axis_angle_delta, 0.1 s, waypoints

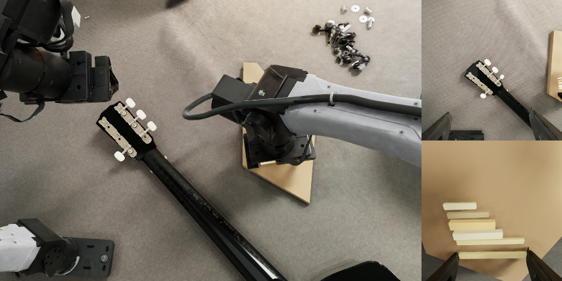R 204 -16 31, -4 -5 -100, 18 -98 4, 73. L 253 283 242, 33 -2 -94, 3 -100 3, 84. Camera 8 -6 706, 32 17 -93, 7 -98 -16

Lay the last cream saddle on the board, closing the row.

right position: 0.5 0.7 0.9; rotation: 0.82 -0.58 0.06 2.1; gripper: 6.6
left position: 0.0 0.0 0.0; rotation: 0.73 0.69 -0.04 0.3; gripper: 8.5
